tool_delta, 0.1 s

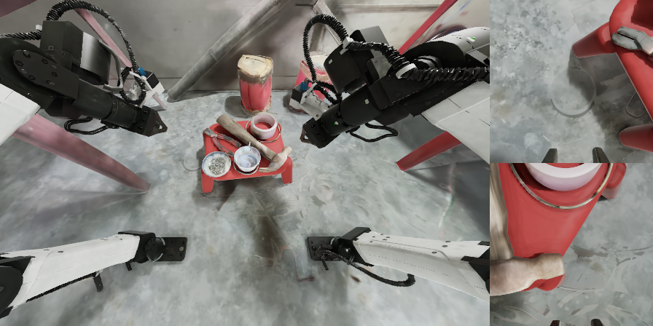R 174 312 249, -16 92 34, 79 -9 61, 20. L -254 307 283, 17 89 42, 93 0 -37, 23. Camera 564, -1 88 47, 100 1 0

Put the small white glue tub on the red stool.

R487555499499507522501 L500500500500500500501
